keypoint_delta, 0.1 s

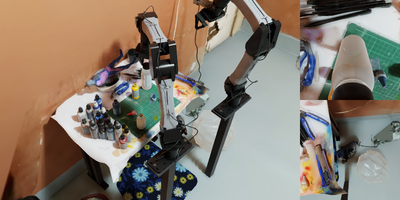R 248 716 1132, -30 90 33, 74 0 67, 92. L -17 860 1015, -2 100 4, 94 3 -33, 38. Camera 1018, 0 74 67, 100 0 0

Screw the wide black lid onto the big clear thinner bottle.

R500500500500500500500500500 L500504500492500504507500497
